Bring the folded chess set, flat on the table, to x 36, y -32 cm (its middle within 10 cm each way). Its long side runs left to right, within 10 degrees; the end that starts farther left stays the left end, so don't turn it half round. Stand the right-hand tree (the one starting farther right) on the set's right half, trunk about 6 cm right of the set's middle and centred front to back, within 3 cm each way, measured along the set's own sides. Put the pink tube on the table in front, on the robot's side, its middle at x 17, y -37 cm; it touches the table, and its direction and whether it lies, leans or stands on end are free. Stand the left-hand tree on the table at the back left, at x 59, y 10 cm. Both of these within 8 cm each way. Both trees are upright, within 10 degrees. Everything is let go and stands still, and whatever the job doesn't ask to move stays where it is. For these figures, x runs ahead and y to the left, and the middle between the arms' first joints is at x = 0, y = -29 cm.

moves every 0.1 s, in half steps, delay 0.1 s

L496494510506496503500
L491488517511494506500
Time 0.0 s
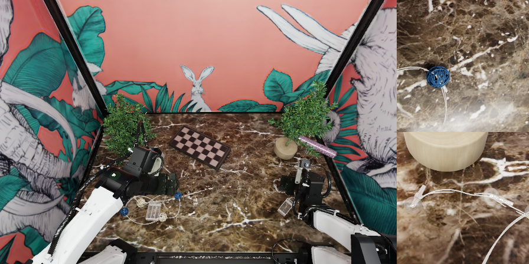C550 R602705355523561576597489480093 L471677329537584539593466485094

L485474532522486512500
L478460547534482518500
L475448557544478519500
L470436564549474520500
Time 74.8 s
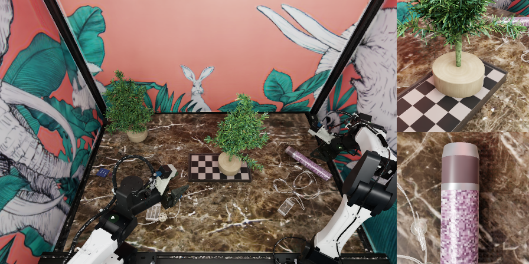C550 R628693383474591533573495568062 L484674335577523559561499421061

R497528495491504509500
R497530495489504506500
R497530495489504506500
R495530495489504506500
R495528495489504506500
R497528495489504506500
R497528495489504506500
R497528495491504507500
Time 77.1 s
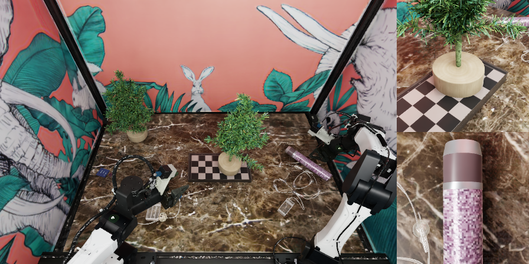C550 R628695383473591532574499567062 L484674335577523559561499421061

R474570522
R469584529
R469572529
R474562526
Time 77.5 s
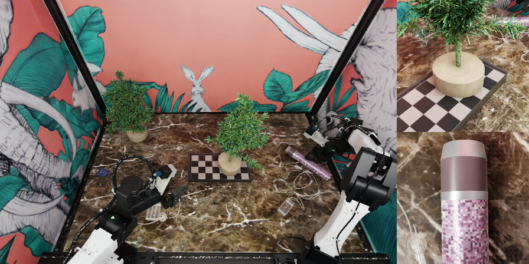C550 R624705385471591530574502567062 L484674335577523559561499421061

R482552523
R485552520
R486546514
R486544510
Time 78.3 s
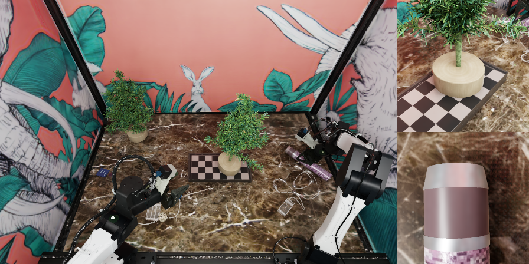C550 R622714390471590532575500566062 L484674335577523559561499421061

R488536502
R488538500
R490534496494498499493
R490528496494498499493
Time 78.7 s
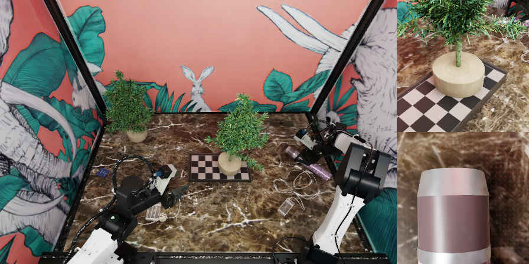C550 R621716391471590532575500566059 L484674335577523559561499421061

R492522497494498497486
R492518497496498497486
R492516497496498497486
R492516497496498497486
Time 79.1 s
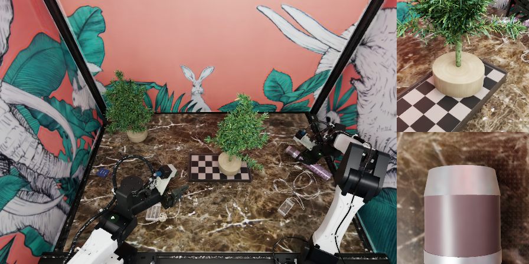C550 R621717390471590531575501566040 L484674335577523559561499421061

R492516497496498497486
R492516497496498497486
R492516497496498497493
R492516497496498497493
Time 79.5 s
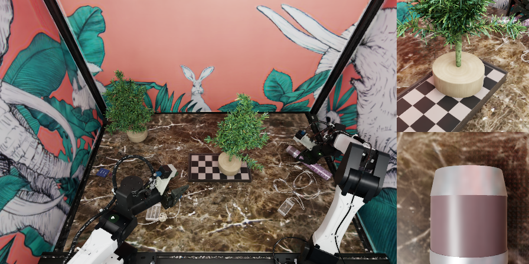C550 R621717391471590531575501567038 L484674335577523559561499421061

R495516495496498497493
R495516493
R497516491
R498516489494500499490
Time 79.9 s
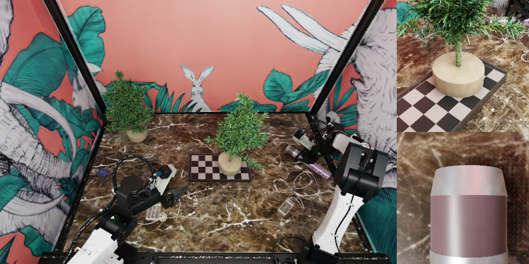C550 R621717391472590532574499567038 L484674335577523559561499421061

R498516489494500499490
R498516489494500499490
R498516489494500499490
R498516489494500499490
R499514492494500499514
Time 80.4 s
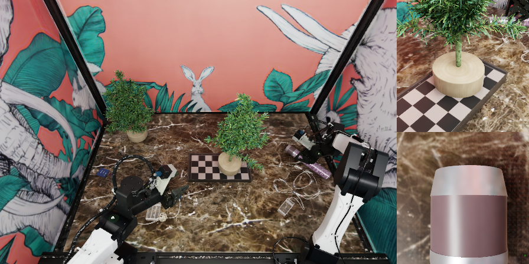C550 R621717391472590532574499567038 L484674335577523559561499421061

R501514496494500499507
R501512496
R502504498
R504494501500502500486
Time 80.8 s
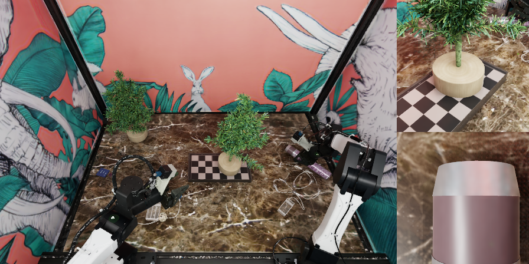C550 R620719391472591530574501567044 L484674335577523559561499421061

R504492501500502500493
R504492501500502500486
R504494501500502500493
R504492501500502500486
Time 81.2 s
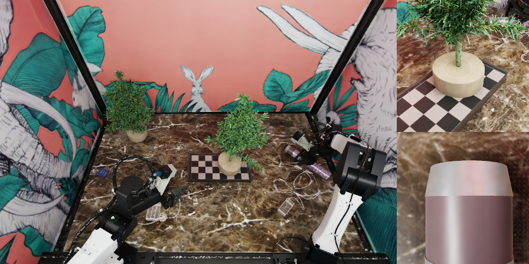C550 R620719391472591530574501567038 L484674335577523559561499421061

R504494501500502500493
R504494501500502500493
R504472501500502500493
R504450501
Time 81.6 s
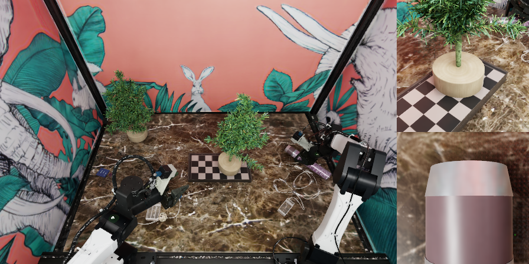C550 R620719391472591529574501567038 L484674335577523559561499421061

R506416503
R505384505
R498362488504496499490
R490352464505492497490
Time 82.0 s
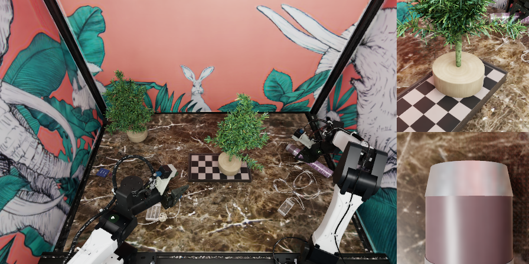C550 R620712391471592527574503567038 L484674335577523559561499421061

R476372435503488496490
R470400422503484496490
R467428416501482496490
R462450409498480498490
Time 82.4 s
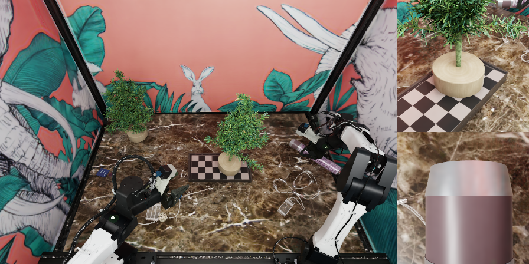C550 R616698382471592526570502571038 L484674335577523559561499421061

R461456413500478498490
R461454417502478498490
R458454420505480497490
R454456420507480497490
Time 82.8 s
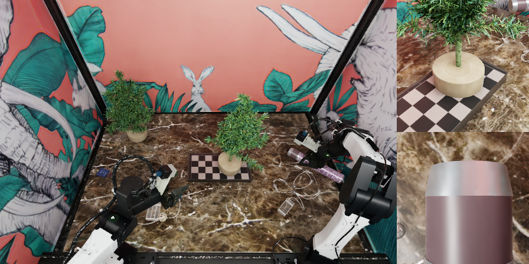C550 R610695370469593521563504577038 L484674335577523559561499421061

R452460419506480499490
R452462421506480499490
R449466423504480501490
R447470425504480501490
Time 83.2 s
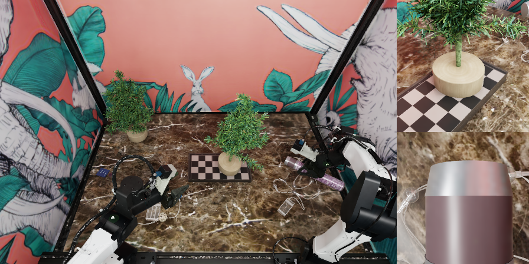C550 R603692358468593519556502583038 L484674335577523559561499421061

R443474424504482501490
R439476423504482503490
R439478425504482503490
R436480433504482503490
